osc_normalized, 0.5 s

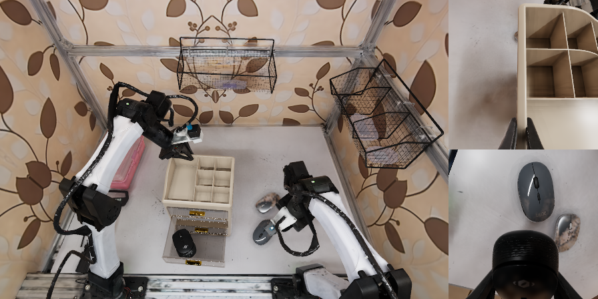R 191 -264 133, 12 3 -99, 80 59 12, 59. L 334 63 278, -5 -63 -77, -100 7 0, 9. Camera -129 -58 883, 63 1 -78, 1 -100 -1

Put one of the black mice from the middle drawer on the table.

[0.151, -0.261, -0.209, 0.004, 0.023, -0.347, -0.14, 0.000, 0.000, 0.000, 0.000, 0.000, 0.000, 0.94]
